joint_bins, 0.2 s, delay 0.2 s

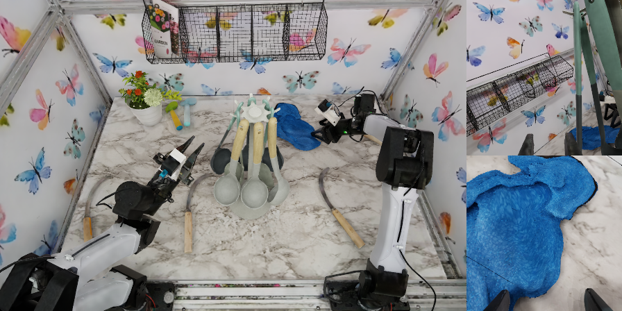R joints -9 141 103 -22 -40 -50, 567 -276 23, 48 59 -65, 79 -61 3, 62. L joints -23 65 17 69 16 17, 294 131 305, 72 -61 33, -49 -78 -38, 22. Camera -106 31 835, 56 1 -83, 0 -100 -2

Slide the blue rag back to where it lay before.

128 124 132 120 128 128 170 128 128 128 128 128 128 63
